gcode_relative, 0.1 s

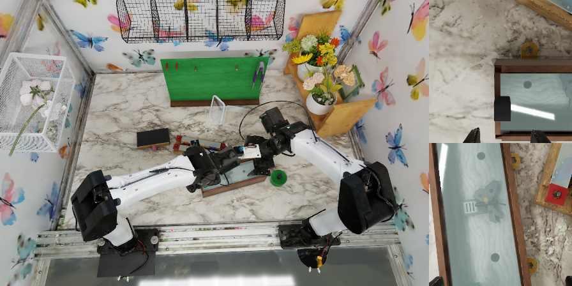R 244 -109 92, -1 50 -87, 99 10 5, 94. L 180 53 109, 24 6 -97, 23 -97 0, 40. Camera -91 16 901, 45 -1 -89, -3 -100 0

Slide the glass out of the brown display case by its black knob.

T1 G91 G1 X-0.6 Y0.8 Z-0.7 A-0.2 B0.1 C0.7 S94.4
T2 G91 G1 X0.0 Y0.0 Z0.0 A0.0 B0.0 C0.0 S39.7
